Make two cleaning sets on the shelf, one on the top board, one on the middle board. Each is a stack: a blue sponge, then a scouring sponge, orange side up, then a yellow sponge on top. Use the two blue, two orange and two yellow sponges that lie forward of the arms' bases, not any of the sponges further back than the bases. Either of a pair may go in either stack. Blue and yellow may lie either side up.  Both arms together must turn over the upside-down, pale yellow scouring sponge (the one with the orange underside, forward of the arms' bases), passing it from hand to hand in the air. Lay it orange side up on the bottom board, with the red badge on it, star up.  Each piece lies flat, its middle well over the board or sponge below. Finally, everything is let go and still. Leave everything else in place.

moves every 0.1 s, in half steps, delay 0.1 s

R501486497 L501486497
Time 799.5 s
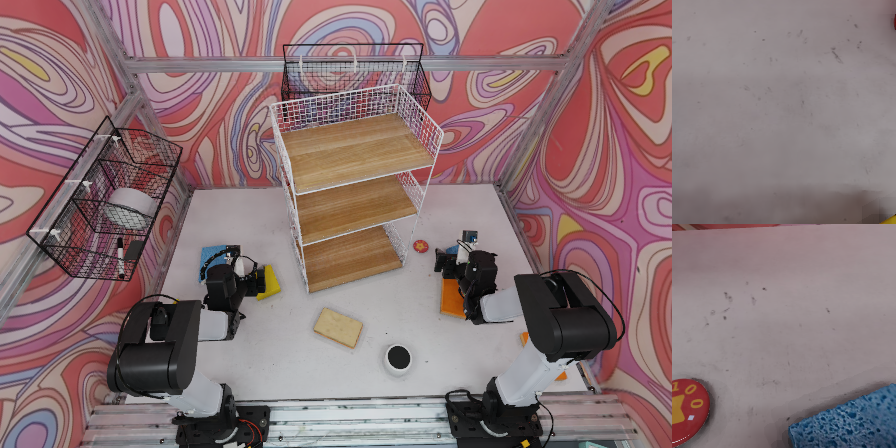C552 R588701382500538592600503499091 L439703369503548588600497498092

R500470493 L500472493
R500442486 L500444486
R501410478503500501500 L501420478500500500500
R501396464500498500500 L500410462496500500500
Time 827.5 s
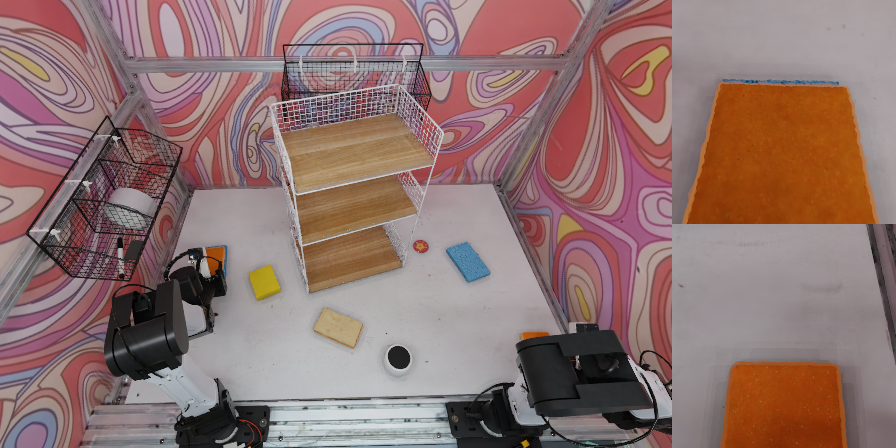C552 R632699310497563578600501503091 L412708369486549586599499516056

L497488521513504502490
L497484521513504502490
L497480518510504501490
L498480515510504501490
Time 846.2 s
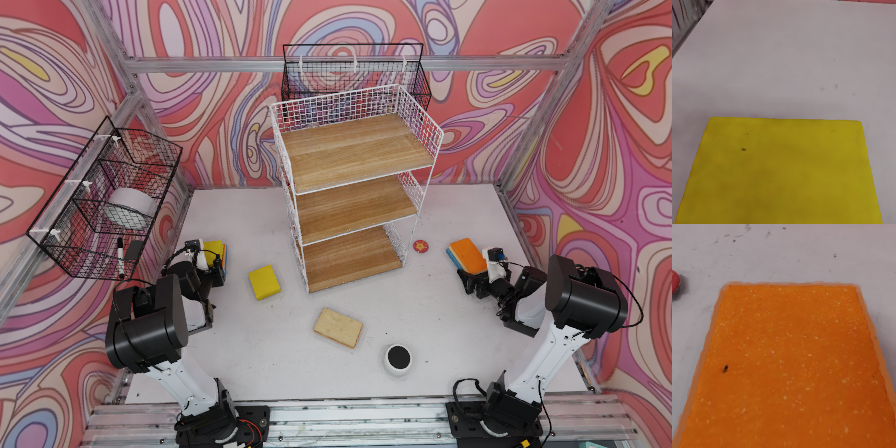C552 R604712376465536586593501537090 L411701375487539591599499515058

R501522494 L500502500
R503524493493502500500
R503524493493504500500 L499504498
R502524492493504500465 L501506497500500500534
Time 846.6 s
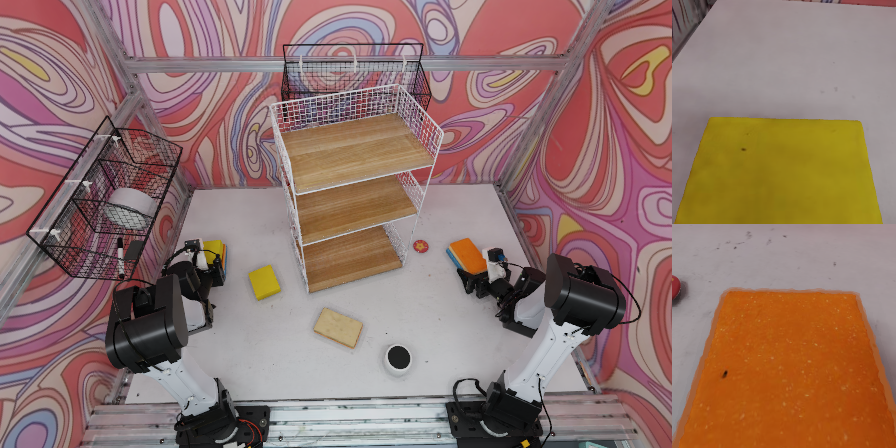C552 R604712376464534587593500538090 L411701375487538592599499514058

R503524493493504500465 L501506497500500500534
R503524493493502500482 L501508497500500500522
R503524493493504500490 L501508497
R502524492493504500490 L502510496
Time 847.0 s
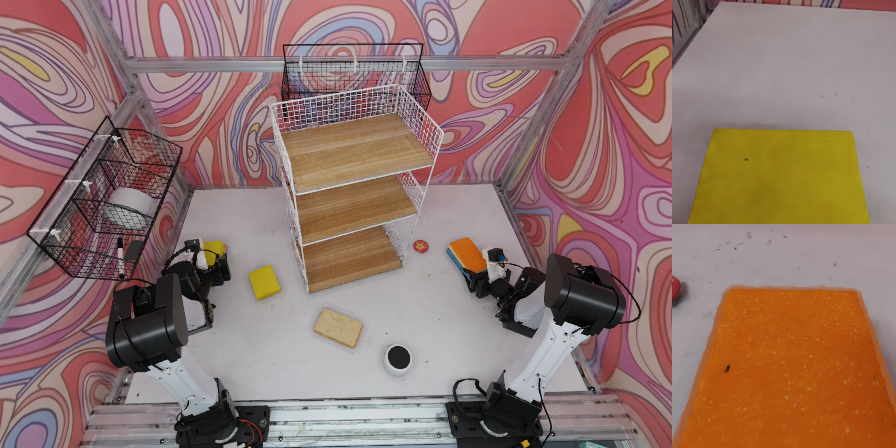C552 R604712376464534587593501538066 L410700375487537592599499514091

R503524493493504500490 L501510494
R502498492492502498490 L501494494
R499472491492502498490 L503480493
R492426486492502498490 L503450489502494499500
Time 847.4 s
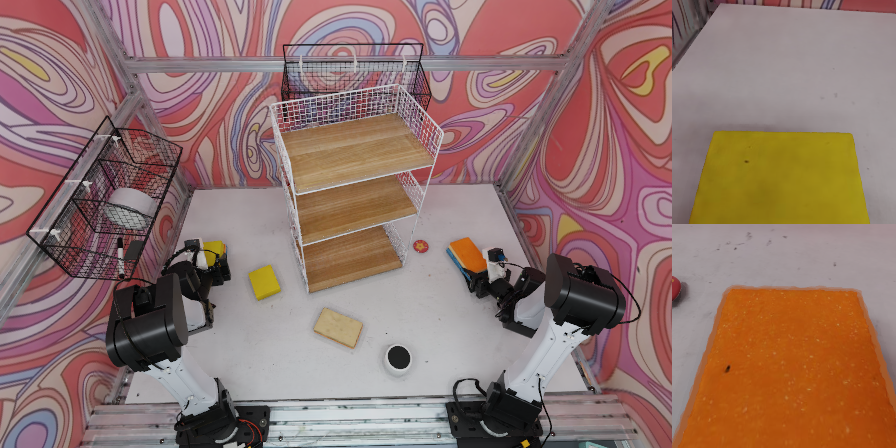C552 R604711376464535587593502538066 L411700375487537592599499514091

R483388484494504499490 L505422485507492500500
R475396478493504500490 L518432487507490500500
R466428472485504502490 L531462485503488498500
R467460469478506507490 L546496483497488495500
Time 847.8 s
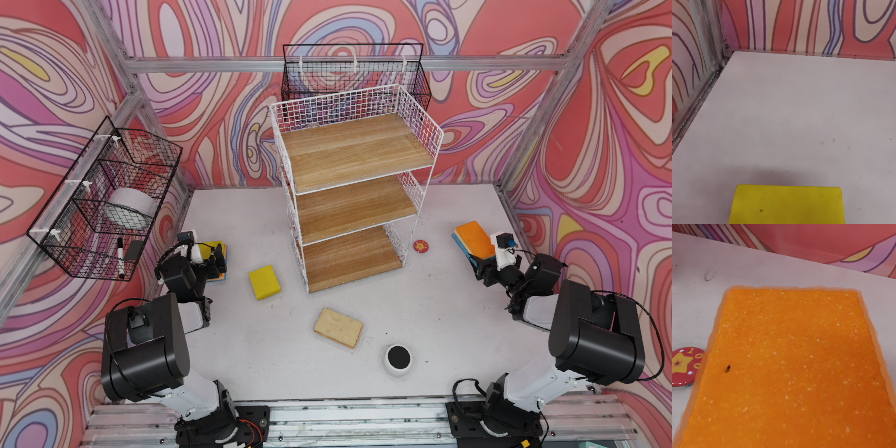C552 R600688375465529589592495538066 L412685375484527595599501516091

R478486476478506507490 L534516479491488494500
R479472478483508503490 L520522471490488495500
R477458479485508502490 L510522468490488495500
R470436479491506501490 L517526466490492495500
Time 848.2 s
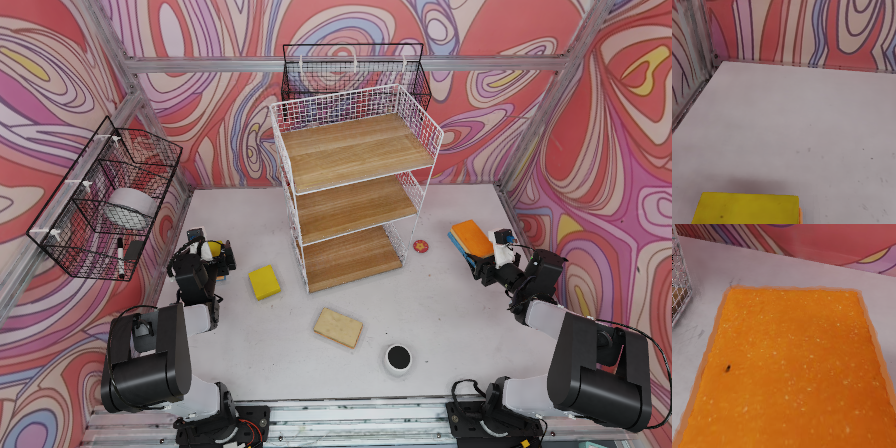C552 R596684371464534587592500538066 L417684375483527595598501518091

R480442487494506499490 L516526469490494495500
R481450484491508501490 L494522471487498494500
R479456478487508501490 L472520470484502493500
R470442471489508502490 L460516470480506494500
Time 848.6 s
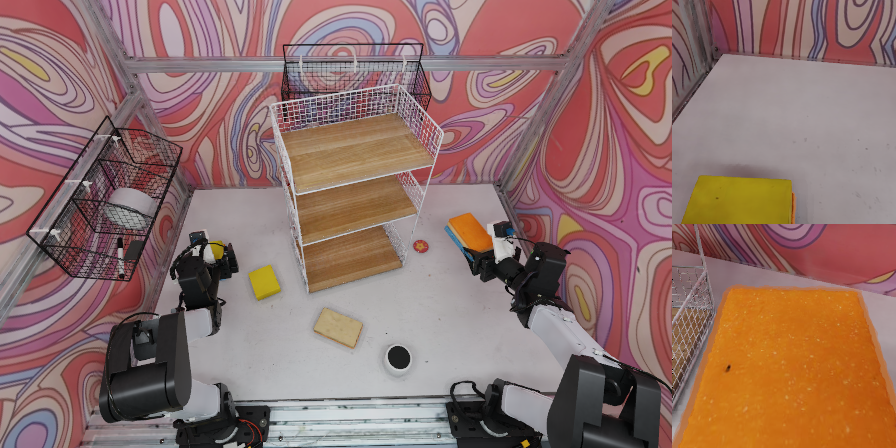C552 R590673367463535586592501539066 L417685372482529594598500519091

R480446479494508499490 L471514476483508496500
R481446477494510499490 L493518485486510497500
R480450475490510499490 L505528490489512497500
R475438471493510500490 L501534490489508497500
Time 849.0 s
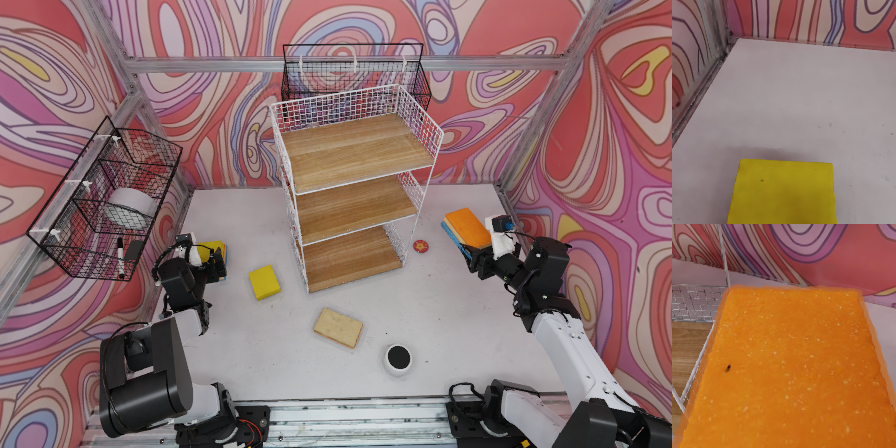C552 R585664364463535586592500539066 L412685370483533593598500518091

R484444477494510499490 L499532491491506496500
R485446476494510499490 L503528493491504496500
R484448475492510498490 L506518494493502497500
R477434470493510500490 L504514495
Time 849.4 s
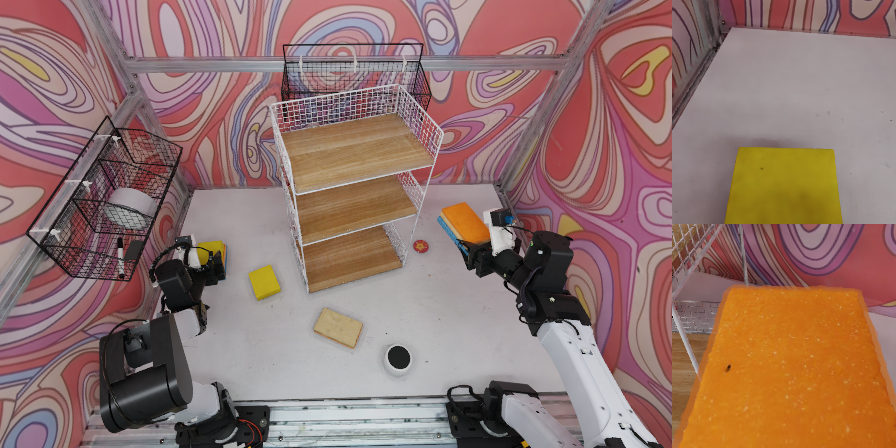C552 R580654360463535586592501539066 L411688369486536592599500515091

R484442475496510498490 L503514493
R487440475496512498490 L503514493
R486444473494512499490 L503514493
R478432472496512498490 L503514493
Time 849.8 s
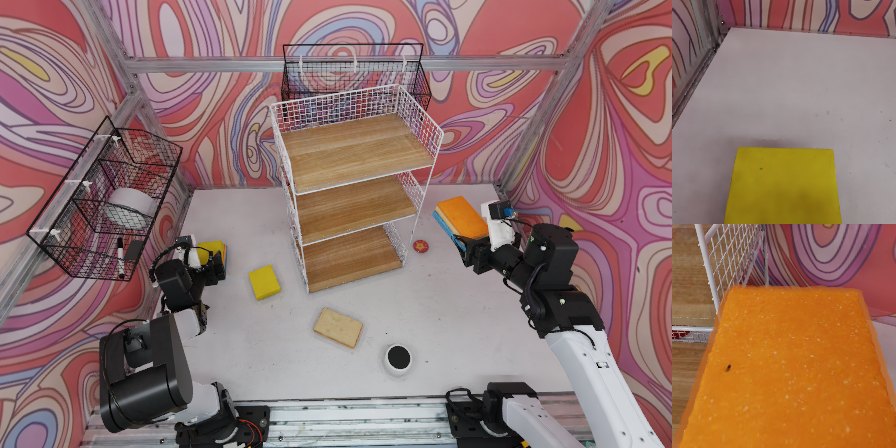C552 R573643356463536586592501539066 L411688369486536592599500515091

R488444477498512497490 L503514493
R491442478498514497490 L503514493
R491442478496514498490 L503514493
R480428475496514498490 L504512495
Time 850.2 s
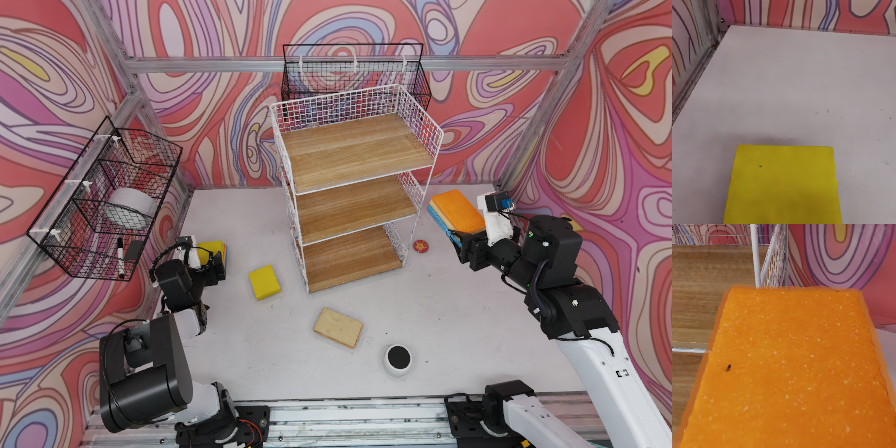C552 R568635352463536586592501539066 L411688369486536592599499515091

R489444483499514498490 L502508496
R490450487498516497490 L502508496
R488454489495518496490 L502508496
R477434486497516495490 L502506496
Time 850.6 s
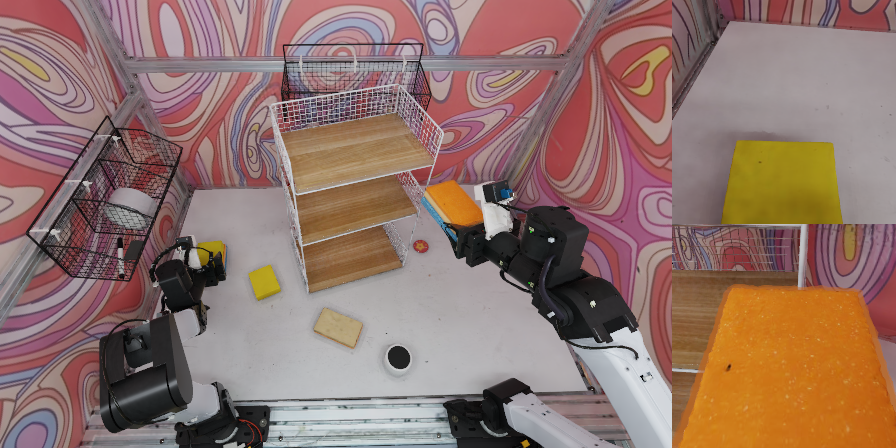C552 R561623348462536585592502540066 L411689369486537592599499515091

R490444492499516498490 L502506496
R494448494500518496490 L502506496
R486452497498518497490 L502506496
R466438498500514496490 L502506496
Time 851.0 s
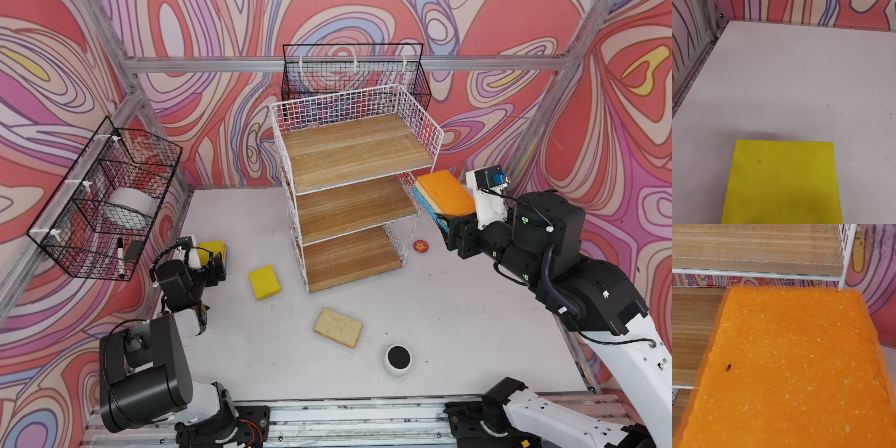C552 R555615346463536585592502539066 L411689369486537592599499515091

R482454502501516497490 L501506497
R485460510500518496490 L501506497
R476462515500518496490 L502504499
R458450519501516497490 L501504497
